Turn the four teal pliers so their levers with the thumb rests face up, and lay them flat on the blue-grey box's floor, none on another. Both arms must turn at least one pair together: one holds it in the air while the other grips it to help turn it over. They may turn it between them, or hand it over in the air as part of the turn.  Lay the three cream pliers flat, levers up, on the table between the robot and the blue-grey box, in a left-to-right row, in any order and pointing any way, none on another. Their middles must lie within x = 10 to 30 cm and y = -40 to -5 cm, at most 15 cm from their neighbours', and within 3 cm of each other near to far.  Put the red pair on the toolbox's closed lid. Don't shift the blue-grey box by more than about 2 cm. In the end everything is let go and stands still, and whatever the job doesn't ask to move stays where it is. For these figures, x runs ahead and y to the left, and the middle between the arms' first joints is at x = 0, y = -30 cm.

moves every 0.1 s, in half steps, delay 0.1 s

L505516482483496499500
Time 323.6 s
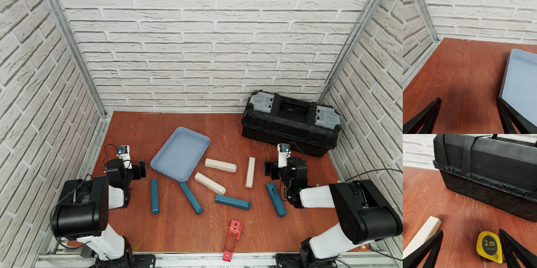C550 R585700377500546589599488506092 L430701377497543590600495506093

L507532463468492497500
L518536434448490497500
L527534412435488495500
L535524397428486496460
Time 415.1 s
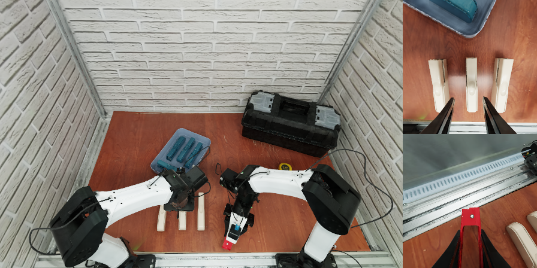C550 R530703302468576444410494543031 L484701328499597523600501501047

R561418509485536490490 L502450493503500497500
R537446496488520492490 L506464497
R518464481489506494490 L504476499
R512472475490502495490 L503480500
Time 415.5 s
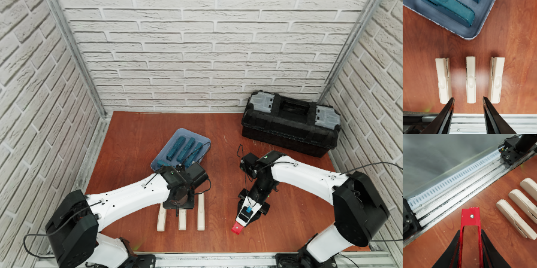C550 R537693309459576450419495559031 L485695327499597523600501500047

R512476475490502495490 L503482500
R512476475490502495490 L503482500
R512476475490502495490 L503482500
R512476475490502495490 L503482500
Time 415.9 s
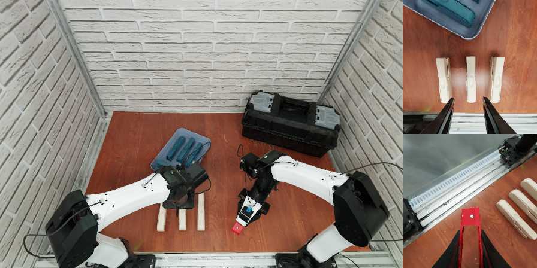C550 R537692309459576450419496559031 L485695327499597523600501500047

R509478478493502495490 L504484502
R506482483494502497490 L503488500
R503490489 L500494500
R502496493
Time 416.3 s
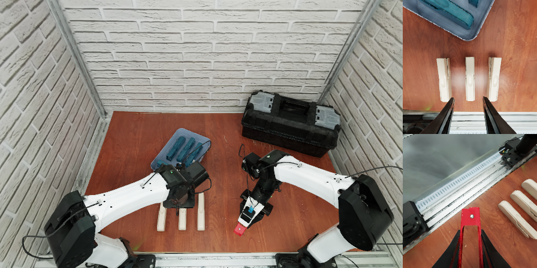C550 R539690307460576449420499560031 L485693327500597524600500501047

R499500496
hold
hold
hold
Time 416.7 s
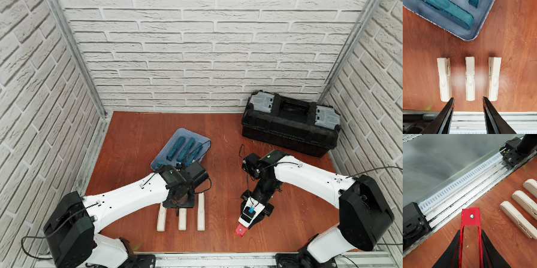C550 R539689306461576448420500560031 L485693327500597524600500501047

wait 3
R515492508497512500490
R532482514496524498490
R556464552497548500490
R575450583497568500490
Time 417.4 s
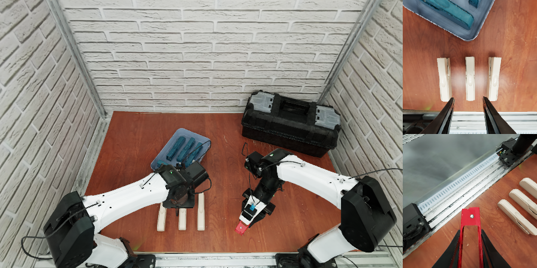C550 R541688308456575451425499566031 L485693327500597524600500501047

R590450602496582498490
R592452608494586500490
R596458610494588500490
R598464611492590500490
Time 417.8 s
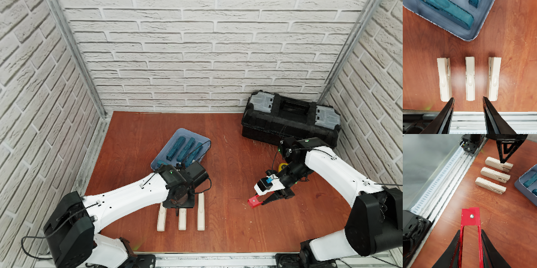C550 R556680326439575475461499592031 L485693327500597524600500501047

R601468624494592500490
R605474640497592500490
R609472644500594500490
R613468646501596499490
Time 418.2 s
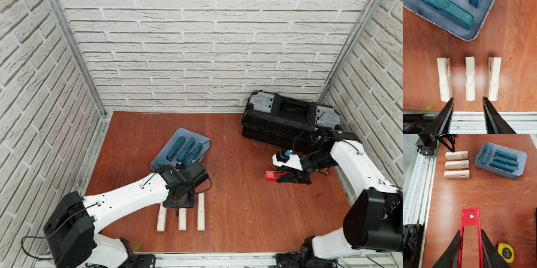C550 R573674345435575506510500600031 L485693327500597524600500501048

R619462640503600497490
R629460642504602496490
R633462641503604494490
R639464641503606497490
